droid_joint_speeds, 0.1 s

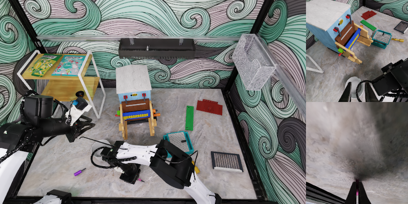R joints 67 127 91 -70 -1 -1, 136 16 18, -10 -24 -97, 92 -39 0, 4. L joints -9 59 76 -62 30 30, 238 174 332, 52 -60 -61, -78 -62 -6, 21. Camera -124 -68 885, 65 1 -76, 1 -100 0

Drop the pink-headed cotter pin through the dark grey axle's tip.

[0.00, -0.11, 0.22, -0.34, 0.00, 0.00, 1.00, 0.00, 0.00, 0.00, 0.00, 0.00, 0.00, 0.78]
